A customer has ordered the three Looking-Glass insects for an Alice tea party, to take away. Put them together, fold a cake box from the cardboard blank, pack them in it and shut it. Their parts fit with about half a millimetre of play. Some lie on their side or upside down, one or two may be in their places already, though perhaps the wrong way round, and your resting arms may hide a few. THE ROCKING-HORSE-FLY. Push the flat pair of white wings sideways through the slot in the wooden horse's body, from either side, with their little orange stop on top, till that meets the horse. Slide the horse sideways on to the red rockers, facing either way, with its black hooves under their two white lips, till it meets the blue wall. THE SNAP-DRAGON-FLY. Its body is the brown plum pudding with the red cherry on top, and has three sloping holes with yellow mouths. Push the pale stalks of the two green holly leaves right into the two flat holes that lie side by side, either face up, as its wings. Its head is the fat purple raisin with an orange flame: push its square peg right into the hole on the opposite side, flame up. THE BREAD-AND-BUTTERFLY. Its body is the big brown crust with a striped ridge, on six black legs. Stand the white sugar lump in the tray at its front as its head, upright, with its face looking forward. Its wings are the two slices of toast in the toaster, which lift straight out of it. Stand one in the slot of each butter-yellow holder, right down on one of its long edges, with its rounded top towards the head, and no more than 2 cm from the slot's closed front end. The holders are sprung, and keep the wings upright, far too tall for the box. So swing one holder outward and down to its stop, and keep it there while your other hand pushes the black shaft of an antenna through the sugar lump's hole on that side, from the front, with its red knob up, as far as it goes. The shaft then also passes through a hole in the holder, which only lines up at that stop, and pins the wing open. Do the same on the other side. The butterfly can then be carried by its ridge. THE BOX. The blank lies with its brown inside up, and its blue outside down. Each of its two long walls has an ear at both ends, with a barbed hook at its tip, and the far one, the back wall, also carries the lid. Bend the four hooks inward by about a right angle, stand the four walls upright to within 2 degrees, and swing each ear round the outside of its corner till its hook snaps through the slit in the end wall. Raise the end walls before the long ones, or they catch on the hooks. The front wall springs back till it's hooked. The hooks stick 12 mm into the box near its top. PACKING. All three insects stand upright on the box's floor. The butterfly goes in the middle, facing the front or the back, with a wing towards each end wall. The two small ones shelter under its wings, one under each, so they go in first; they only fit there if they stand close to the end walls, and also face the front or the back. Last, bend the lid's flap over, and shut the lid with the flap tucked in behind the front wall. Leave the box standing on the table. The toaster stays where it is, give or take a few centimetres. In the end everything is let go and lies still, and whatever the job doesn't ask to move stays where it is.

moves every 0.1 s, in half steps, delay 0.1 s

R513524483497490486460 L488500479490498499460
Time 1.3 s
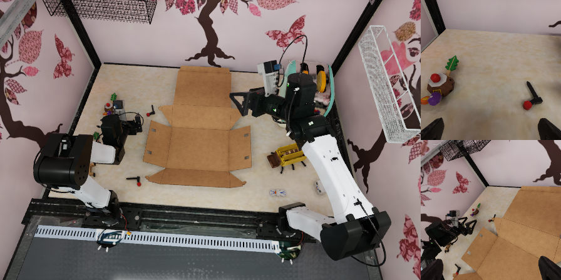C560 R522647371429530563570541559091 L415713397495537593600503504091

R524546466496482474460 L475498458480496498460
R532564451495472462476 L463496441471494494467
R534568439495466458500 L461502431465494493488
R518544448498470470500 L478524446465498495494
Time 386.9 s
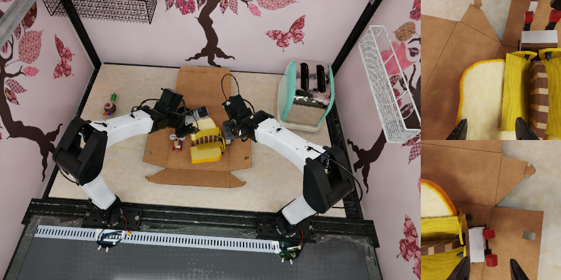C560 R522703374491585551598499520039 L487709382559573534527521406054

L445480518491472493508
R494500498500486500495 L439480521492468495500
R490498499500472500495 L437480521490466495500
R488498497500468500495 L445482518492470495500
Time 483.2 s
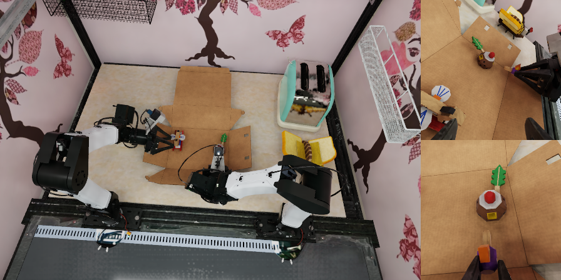C560 R508720345504558581600500495018 L466707362593537504524450417066

L502468504513504491500
L502468504513504491500
L502468504513504491500
L502468504513504489500
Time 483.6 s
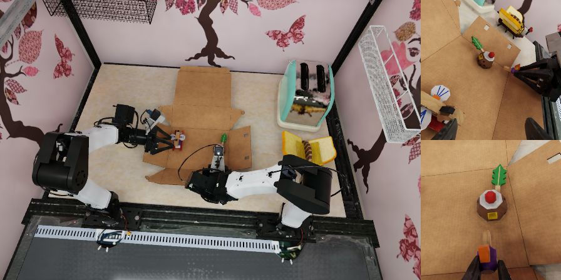C560 R507720346504559581600501495018 L466707361593537504524450417066

L502468504513504489500
L502470504513504491500
L500472506514504493500
L500474506514502493500
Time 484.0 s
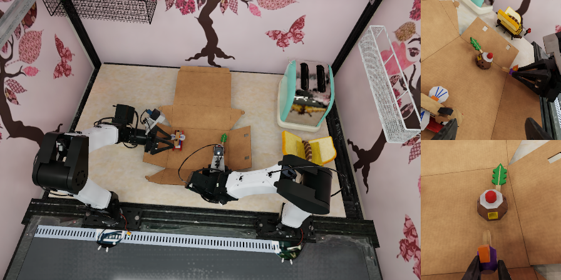C560 R507720346503559581600501495018 L466706361593536504523449417066

L500474506514502493500
L500476504512502493500
L500476504512502493500
L500476504512502493500
L500476504512502493500
L500476504512502493500
L500476504512502493500
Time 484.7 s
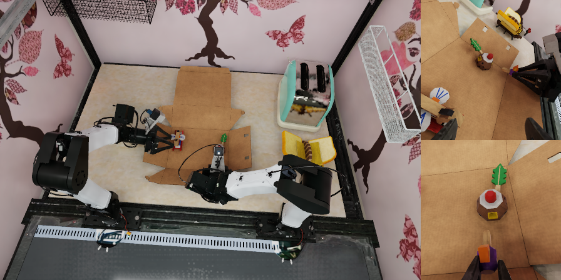C560 R507720346503559581600501495018 L466706362593535504523450416066

L500478502510502493500
L502480502510502495500
L502488500506502498500
L502492500
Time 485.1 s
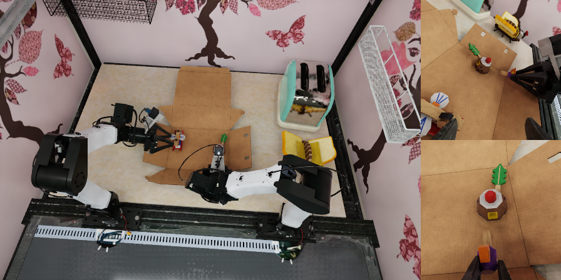C560 R507720346503559581600501495018 L466704362594533505521452415066

L500494500
L500494500
L500494500
L500494500
L500494500
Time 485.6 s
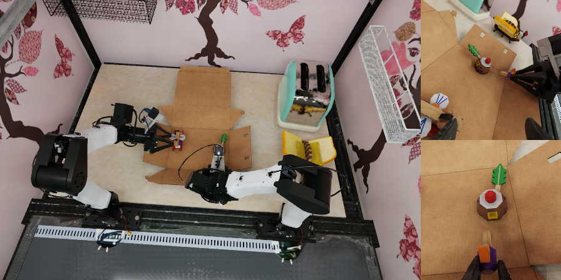C560 R507720346503559581600501495018 L466704362594533505521453414066

L500496500
L500496500
hold
hold
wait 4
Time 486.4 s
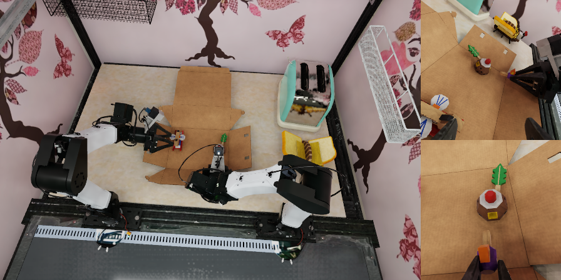C560 R507720346503559581600501495018 L466703362594533505520453414066

hold
hold
R502504506
R505508510
R505510514
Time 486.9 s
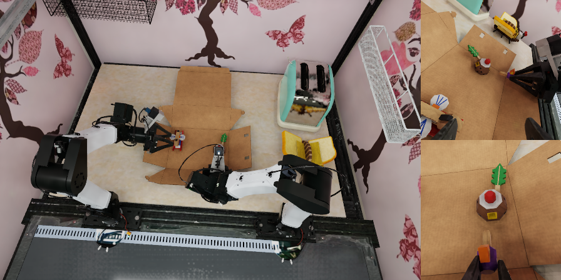C560 R508720346504559581600501495018 L466703362594533505520453414066

R501512514500500498500
R497512514
R495514512
R497512508
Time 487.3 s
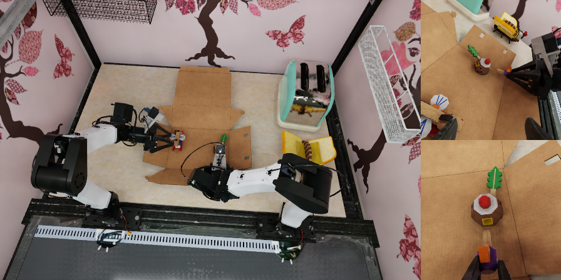C560 R509721348505558581600500494018 L466703362594533505520453414066

R496510504
R494508500
R494508500
R496508498
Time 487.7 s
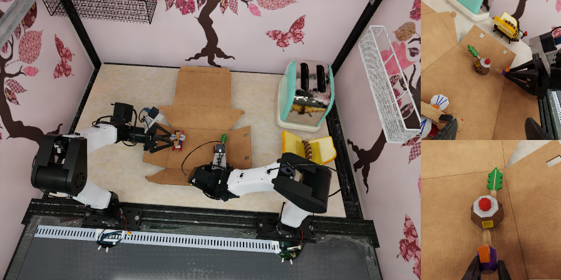C560 R509722349505558581600500494018 L466703362594533505520453414066

R496508498
R496508498
R496508498
R496508498
R496508500
R496506500
hold
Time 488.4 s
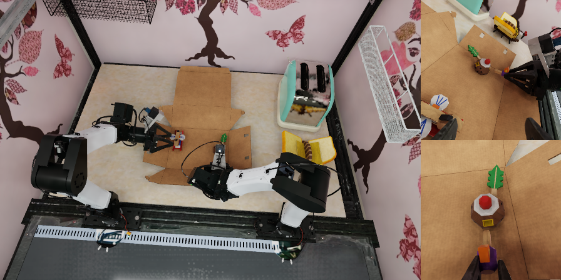C560 R509723349505559581600499494018 L466703362594533505520453414066

hold
hold
hold
hold
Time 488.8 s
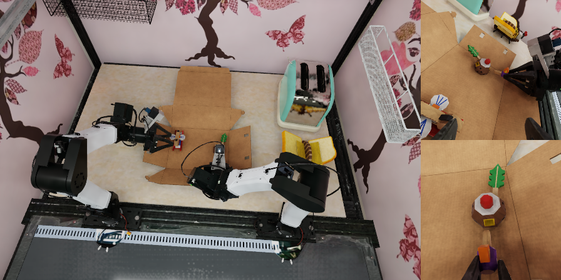C560 R509723349505559581600500495018 L466703362594533505520453414066

R502502504
R505506508500498498500
R507510512
R507512514
R503508512
R498504506
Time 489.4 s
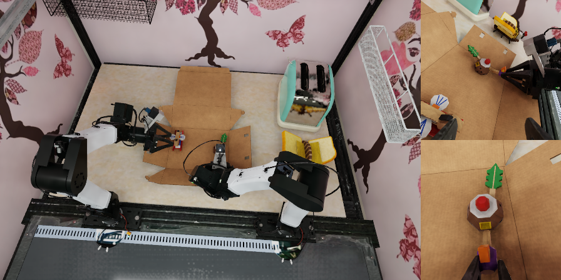C560 R510724351505559580600498495018 L466703362594533505520453414066

hold
hold
hold
hold
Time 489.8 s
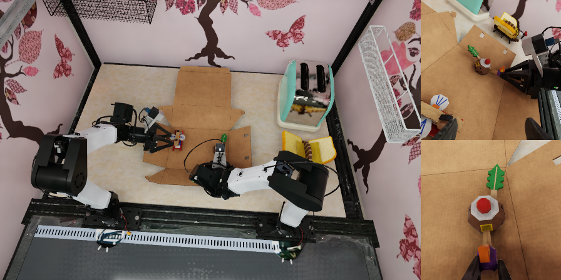C560 R510725351504559581600499495018 L466703362594533505520453414066

hold
R500502506
R501502512
R501504516
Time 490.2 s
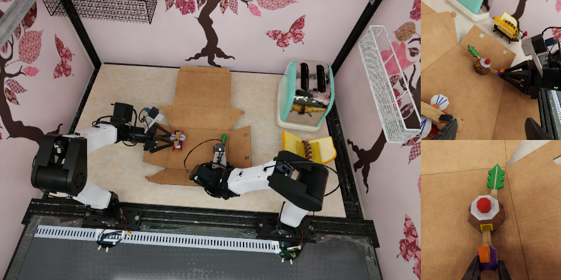C560 R510725352504559581600499496018 L466703362594533505520453414066

R501502512
R498500506
hold
hold
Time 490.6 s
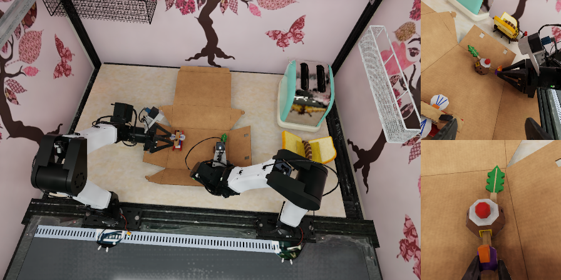C560 R510725353505559580600498496018 L466703362594533505520453414066

hold
hold
R501502508
R501504512
R501504516
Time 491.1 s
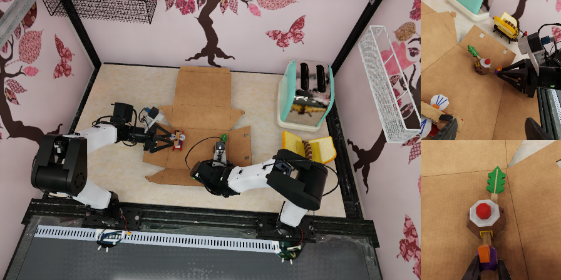C560 R510725354504559581600499495018 L466703362594533505520453414066

R499506514
R499504508
R498502504
hold
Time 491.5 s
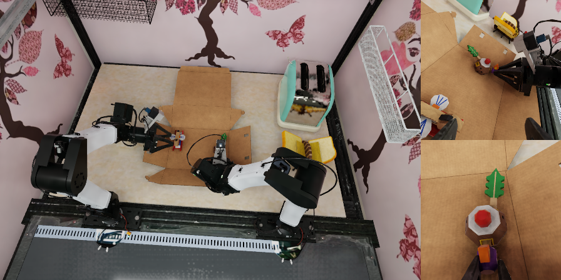C560 R510726356505559581600499495018 L466703362594533505520453414066

hold
hold
R500502504
R501504508
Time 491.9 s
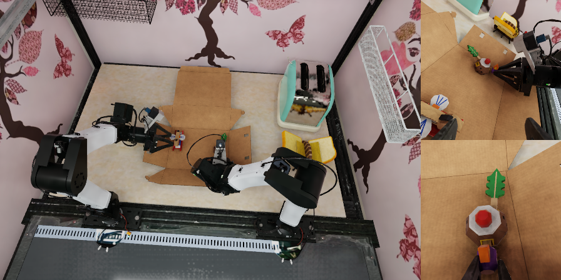C560 R510726356504559581600499496018 L466703362594533505520453414066

R501504508
R498502504
hold
hold
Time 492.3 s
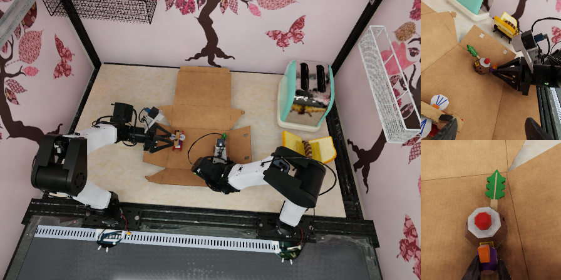C560 R510726357504559581600499495018 L466703362594533505520453414066

R498502500500500500526
R498502500500500500526
R500500500500500500515
hold
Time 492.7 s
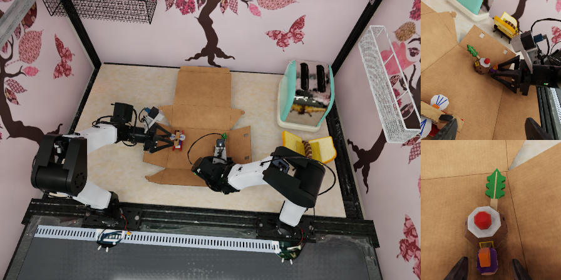C560 R510727357505559580600498495043 L466703362594533505520453414066

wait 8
R499486484
R498474468
R499464454
R496456446
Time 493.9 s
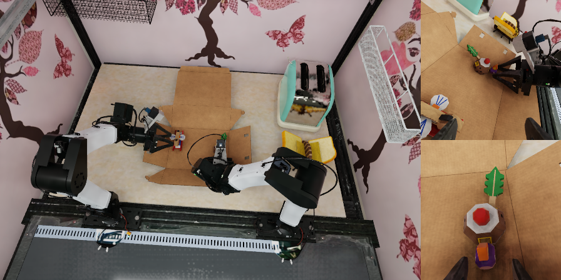C560 R510726355504560580600498496043 L466703362594533505520453414066

R501464464
R505474484504506500500
R506480498504506500500
R502480502506506500500
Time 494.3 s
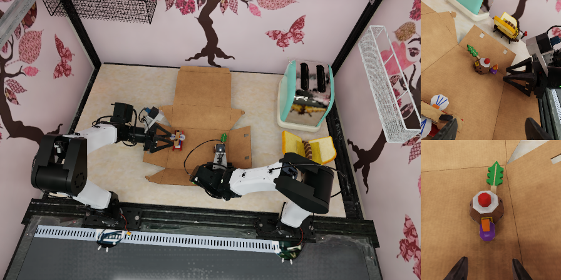C560 R510723349504561579600498497043 L466703362594533505520453414066

R498478502506504502500
R496478502506504504500
R494478502506504504500
R494478504506502504500
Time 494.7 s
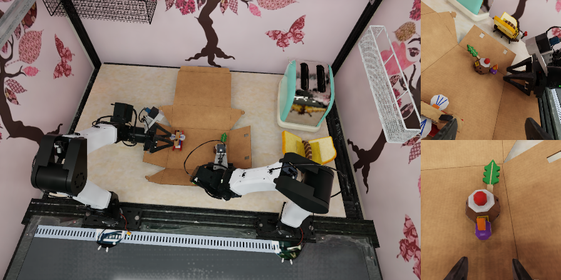C560 R511723349505562579600497496043 L466703362594533505520453414066

R492478505506502504500
R492478505506502504500
R492478505506502504500
R492478505506502504500
R492478505506502504500
R483454489512498493500 L478502506492490507494
R476432472517492481500 L457504511487480513494
R477432468516490477500 L451506514483478515488
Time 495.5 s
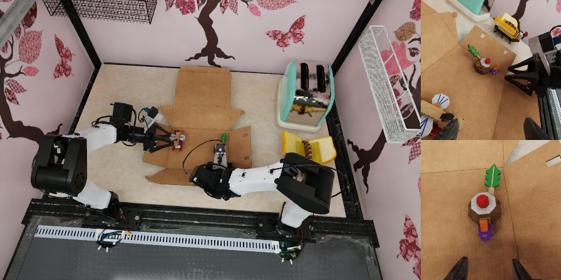C560 R509720348504560580600496497043 L464703363594533506522453415062

R487436459518490467500 L441514513478474522488
R499442456517492459500 L433522511470470528490
R492442446520488452500 L421526510466466533500
R492452444522486446500 L416526508462464533500
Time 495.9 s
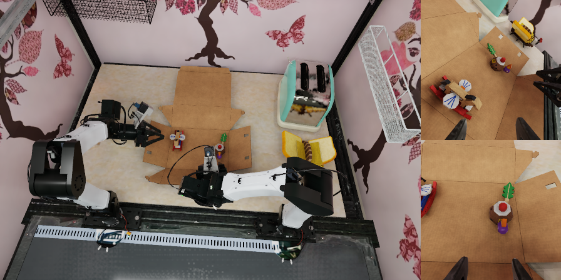C560 R502709341503553585599486505043 L455702367590541517538449423047

R498464446522486440500 L414530504460464533500
R498468448524486440500 L414532503458464533500
R496476450526486442500 L414532501456462533500
R494482450526486442500 L414530501456462533500
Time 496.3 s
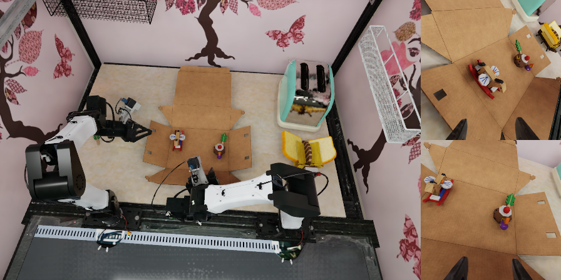C560 R496703332505544590593464512043 L442703371579555528559447439047

R504490468521490456500 L414532501454460534500
R513490487514496471500 L412534501454460532500
R520490500511500481500 L412538501452458532500
R514492503507500487500 L410542501450458530500
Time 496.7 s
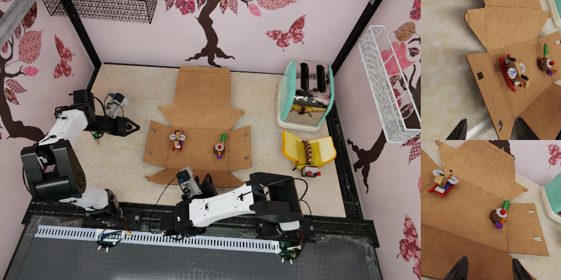C560 R495702326507536593585448514043 L429703374564569533576450459047

R508494501505500490500 L410540499450458530500
R506496502505498490500 L408538499452456530500
R506498502505498490500 L408536497452456532500
R506498502505498490500 L407536495452456532500
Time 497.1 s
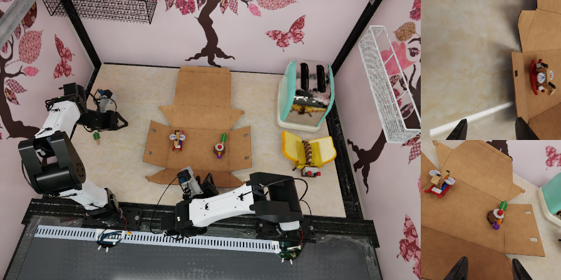C560 R495701326508535593584447513043 L416705378547582532588456484047

R506498502505498490500 L405536495452456530500
R506498502503498490500 L405536493452454530500
R506500502503498490500 L405536491452454530500
R506500502503500490500 L407534491452454532500
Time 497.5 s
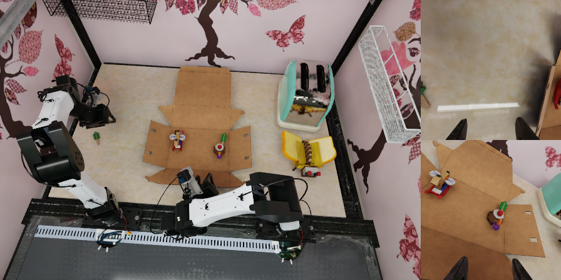C560 R495701326508535593584447513043 L402706382530592527594467508047

R506500502503500490500 L405532489452454532500
R506500500503500490500 L405532487452454532500
R506500500503500492500 L409540485454456530500
R506500502503500492500 L420546480458462527500
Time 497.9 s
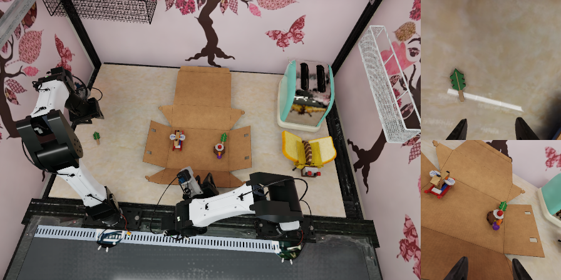C560 R495701326508535593584447513043 L389708386512598517593483532047

R506500500503498490500 L442546474463470521500
R506500500503498490500 L462548471471480516500
R506500500503498490500 L476548474477486512500
R506500500503498490500 L482550477481490509500
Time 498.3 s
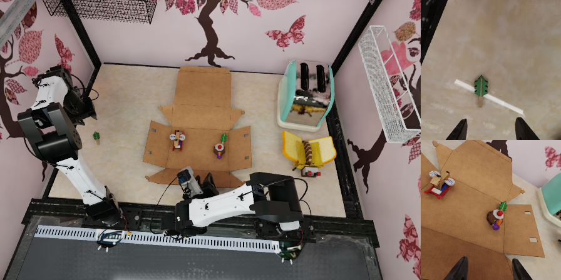C560 R495701326508535593584447513043 L381712386503600508590493544047

R506500500503498490500 L488550475480492505500
R504500500503498490500 L490552475482494503500
R504502500503498492500 L492550475482496503500
R502504500504500494500 L492550477484496503500
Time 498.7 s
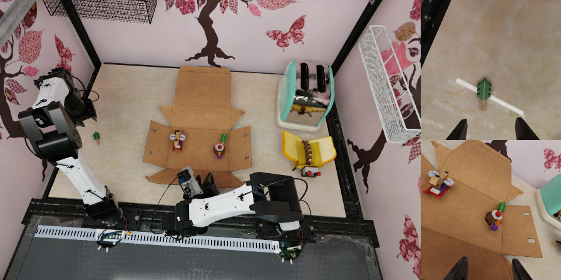C560 R496701327508534594583446513043 L380714386502600507589495546047

R502504500 L492552477484496503500
R502504500 L494554476484496503500
L494552476484496503500
L494544476484496503500
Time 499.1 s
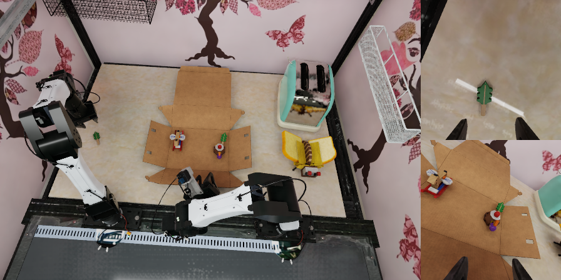C560 R496701327509533594582444512043 L380717386502600507589495546047

L494538476484496503500
L494534476484496503500
L494534474482496503500
L496534472482496503500
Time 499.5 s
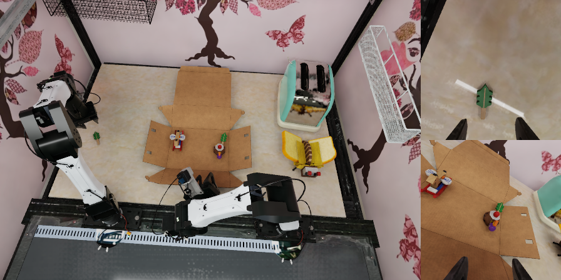C560 R496701327509532594582443512043 L380718386502600507589495546047

L496530474484496503500
L498522478486498503500
L496518480488498503500
L497518482488498503500
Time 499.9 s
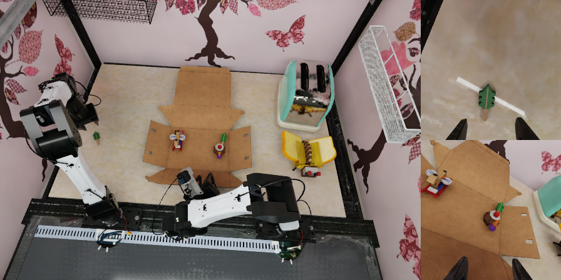C560 R496701327509532594582443512043 L380720385501600505588497547047

L499518482488498503500
L499518482488498503500
L499518482488498503500
L499518482490498503500
L499518482490498503500
L499516484490498501500
L499514488492498501500
L499512488492498501500
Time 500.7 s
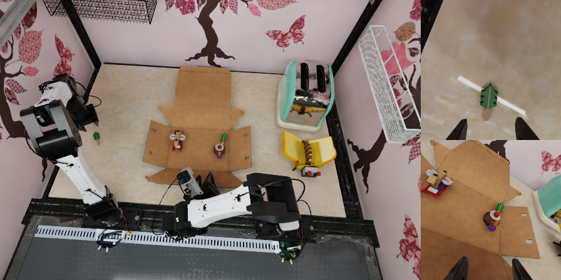C560 R496701327509532594582444512043 L380721384501600503588498547047

L499510488492498501500
L499510488492500501500
L499510488492500501500
L499510490494500502500
L499510490494500502500
L499510488494500502500
L499508488494500500500
L499508488494500500500
L499508490494500500500
L499508490494500500500
L499508490494500500500
L499508490494500500500
L499520490494502500500
L499532490494504500500
L501538492494506502500
L500530494496506502500
